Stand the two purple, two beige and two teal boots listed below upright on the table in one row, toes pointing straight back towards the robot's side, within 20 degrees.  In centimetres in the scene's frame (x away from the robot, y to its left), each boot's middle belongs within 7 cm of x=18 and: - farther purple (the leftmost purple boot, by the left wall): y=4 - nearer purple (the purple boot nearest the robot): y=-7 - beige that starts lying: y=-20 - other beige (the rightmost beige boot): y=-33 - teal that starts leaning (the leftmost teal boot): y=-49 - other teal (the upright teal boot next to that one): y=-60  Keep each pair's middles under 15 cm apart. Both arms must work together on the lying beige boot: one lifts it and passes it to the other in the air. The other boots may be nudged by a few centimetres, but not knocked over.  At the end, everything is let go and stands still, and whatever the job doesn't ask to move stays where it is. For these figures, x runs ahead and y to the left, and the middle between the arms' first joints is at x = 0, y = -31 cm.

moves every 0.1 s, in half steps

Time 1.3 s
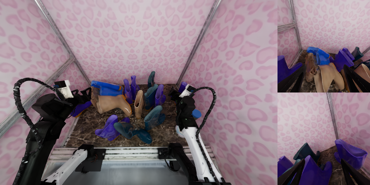C551 R574616349522507597591534477093 L418596335508517598597478496093

R494500497493498490500 L487506507493496510500
R487500496486494480500 L473512512484492518500
R475500486469486457500 L445522523469488536500
R462490478458478440500 L418528530456484552500
R449488468450466423500 L398540530441488563500
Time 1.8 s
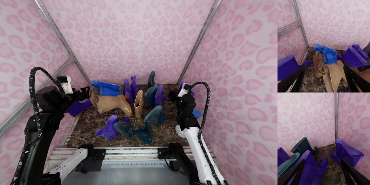C551 R571615347518516597597513480093 L409599341497533594600494505093

R445502461442458412500 L391556529427494569500
R444522454437450405500 L381570521419504568500
R444534451436444400500 L377578517413512566500
R444536443440436402500 L374576509415524559500
R445534439443430405500 L375576507416532551500
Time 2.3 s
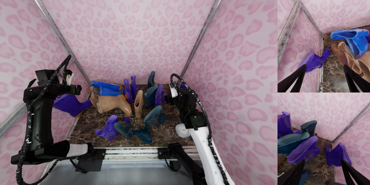C551 R560613340503540591590458515093 L383610352477568569595533499093

R444532434447422406500 L377576506423542542500
R444532432450418409500 L381574504429548533500
R443534430454410413500 L390570502439552526500
R444536429457408419500 L401564502449554519500
R446540427458402426500 L432552496463548511500
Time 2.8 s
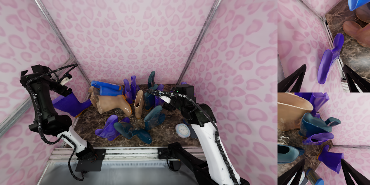C551 R549615331488565575538433564093 L357622357474585546582544464093

R443542427460398430500 L456540492473542507500
R500500500500500500500 L500500500500500500500
R500500500500500500500 L500500500500500500500
R508492506504510507500 L500502500501492499500
R497488500
